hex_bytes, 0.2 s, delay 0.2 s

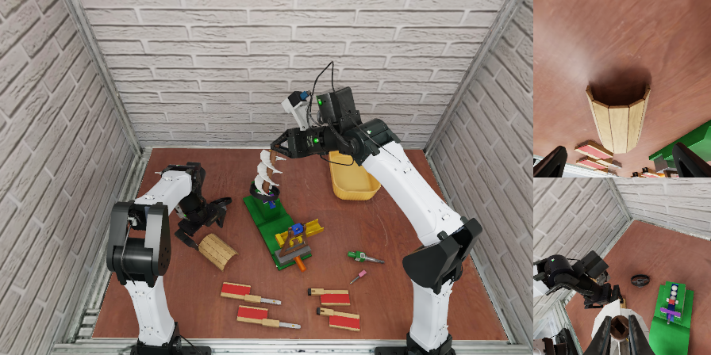R 29 537 542, -76 53 38, 63 47 62, 18. L -172 827 453, 20 97 -15, 64 -2 77, 93. Camera 901, 0 77 63, 100 0 0

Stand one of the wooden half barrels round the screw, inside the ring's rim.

8037FE7FE800800800FFF7EC80987C800800800000
